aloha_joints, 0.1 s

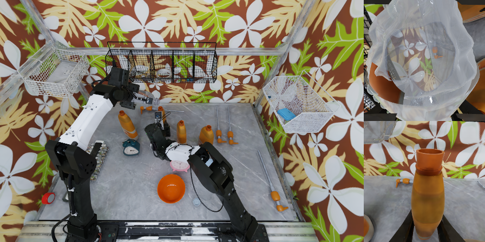R joints 47 130 89 22 45 13, 495 50 126, 97 1 -25, 1 -100 1, 37. L joints -14 122 129 -51 -5 94, 556 175 255, 70 -10 -70, -67 24 -70, 73. Camera -44 -58 800, 63 0 -78, 0 -100 0
[-0.250, 2.136, 2.255, -0.895, -0.081, 1.644, 0.78, 0.816, 2.271, 1.546, 0.390, 0.781, 0.229, 0.39]

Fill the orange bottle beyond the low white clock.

[-0.250, 2.147, 2.266, -0.898, -0.076, 1.641, 0.65, 0.817, 2.266, 1.541, 0.407, 0.783, 0.231, 0.16]
